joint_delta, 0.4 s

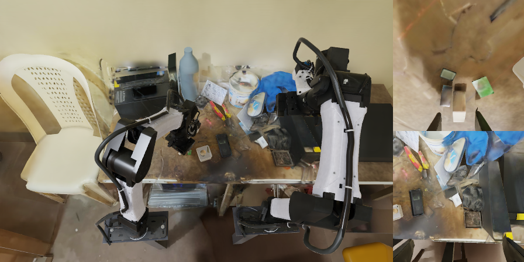R joints -14 77 99 -85 -5 -11, 269 -282 308, 47 -2 -88, -3 -100 1, 92. L joints -29 108 72 -55 1 12, 287 74 28, -3 1 -100, -65 -76 1, 32. Camera -127 27 845, 53 -2 -85, -5 -100 0

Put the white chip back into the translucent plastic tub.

L499501506497500499495
